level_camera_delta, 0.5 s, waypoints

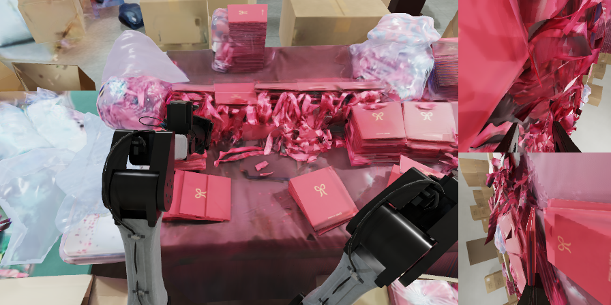R 506 637 430, 57 44 69, -29 90 -34, 2. L -63 664 663, 35 55 76, 22 -84 50, 36. Camera 749, 0 76 65, 100 0 0

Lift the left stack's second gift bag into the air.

R501507496499499500498 L501500500500501499504
